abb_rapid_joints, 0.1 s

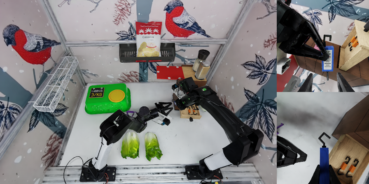R joints 20 87 88 -65 4 -10, 338 -194 222, 42 8 -91, 46 -88 14, 15. L joints -45 123 61 76 25 69, 336 -138 203, 32 -93 20, -19 -27 -94, 40. Camera -130 67 884, 66 0 -75, -2 -100 -1
T_ROB_R: MoveAbsJ [20.5,87.0,87.7,-65.4,4.1,-9.7], vmax, fine, tool0;
T_ROB_R: g_MoveTo 14.8;
T_ROB_L: MoveAbsJ [-45.3,122.6,60.7,75.6,25.4,68.7], vmax, fine, tool0;
T_ROB_L: g_MoveTo 40.4;

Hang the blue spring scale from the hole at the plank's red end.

T_ROB_R: g_MoveTo 0.0;
T_ROB_L: MoveAbsJ [-45.6,123.4,61.1,74.8,25.4,68.4], vmax, fine, tool0;
T_ROB_L: g_MoveTo 39.9;
